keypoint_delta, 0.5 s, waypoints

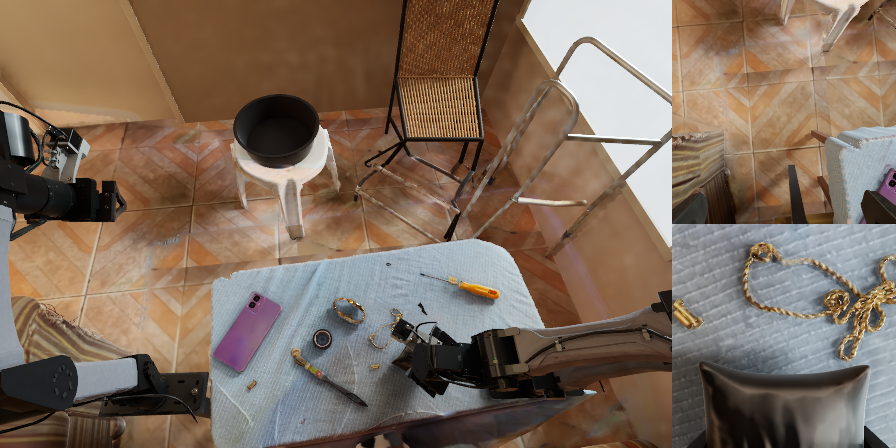R 181 824 156, -32 92 24, 58 -1 81, 71. L -428 551 365, -1 89 46, 100 0 3, 92. Camera 851, 0 86 51, 100 -1 0

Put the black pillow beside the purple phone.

R458429531502498496487498495
